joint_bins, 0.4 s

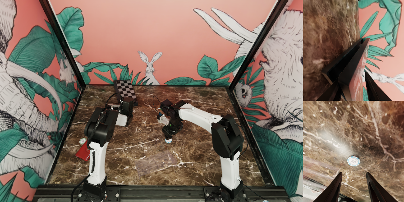R joints 38 117 92 -65 -6 -4, 294 -56 60, -8 7 -99, 65 -75 -11, 55. L joints -15 125 65 33 -31 -93, 542 246 53, 87 30 -40, 43 -7 90, 46. Camera -124 67 878, 64 -1 -77, 0 -100 2

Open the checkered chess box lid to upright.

128 128 128 128 128 128 150 128 121 128 122 130 158 125
